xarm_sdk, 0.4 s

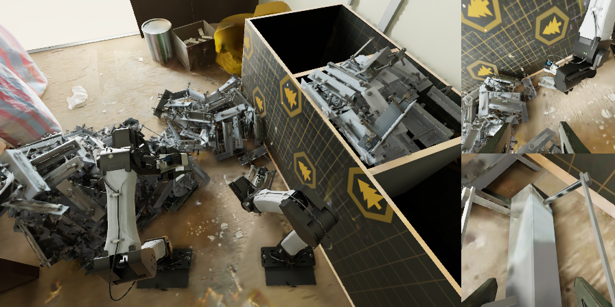R 279 -138 24, 65 -30 -70, -42 -91 0, 75. L 217 117 339, 30 -86 -41, -90 -11 -42, 47. Camera -166 0 964, 56 -2 -83, -2 -100 1
right.set_servo_cartesian([279.4, -138.4, 23.5, 179.8, -45.9, -24.6])
right.set_gripper_position(696)
left.set_servo_cartesian([217.2, 116.8, 338.7, -134.4, -54.0, -122.6])
left.set_gripper_position(437)

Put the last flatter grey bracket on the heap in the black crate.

right.set_servo_cartesian([288.2, -140.7, 8.0, 178.3, -44.4, -21.7])
right.set_gripper_position(705)
left.set_servo_cartesian([217.2, 116.8, 338.8, -134.2, -54.0, -122.8])
left.set_gripper_position(431)
